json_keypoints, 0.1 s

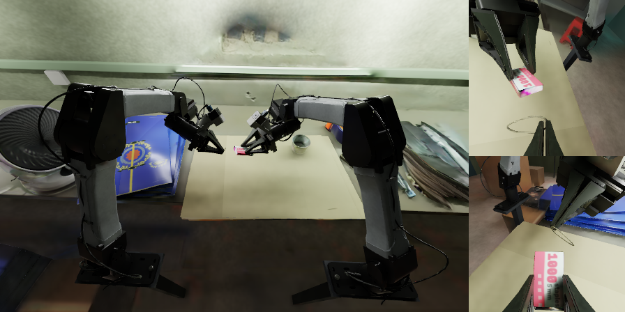R 346 -4 135, -37 87 -34, 92 39 -1, 31. L 323 82 146, -30 -85 -43, -92 14 36, 4. Camera -88 17 582, 66 3 -75, 4 -100 0
{"right": {"points": [390.8, -107.6, 175.6, 322.8, -13.7, 135.4, 369.9, 6.2, 134.7]}, "left": {"points": [358.1, 184.1, 198.0, 311.6, 83.7, 150.1, 333.6, 80.4, 141.5]}}

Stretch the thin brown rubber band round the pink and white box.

{"right": {"points": [390.8, -107.6, 175.5, 327.6, -11.7, 135.2, 365.2, 4.2, 134.6]}, "left": {"points": [361.3, 174.8, 201.2, 316.5, 70.6, 160.8, 335.1, 66.9, 154.6]}}
